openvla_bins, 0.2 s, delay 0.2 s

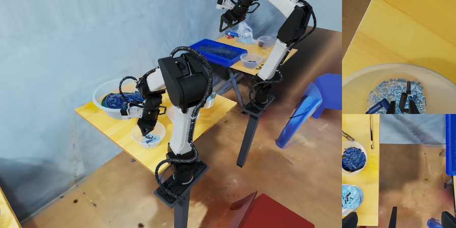R 279 -436 1106, -37 47 80, 66 -47 59, 94. L -108 74 917, -26 74 63, 18 -60 78, 14. Camera 676, 0 -78 -62

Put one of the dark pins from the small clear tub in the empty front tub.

128 128 128 128 128 128 255 128 128 128 128 128 128 36
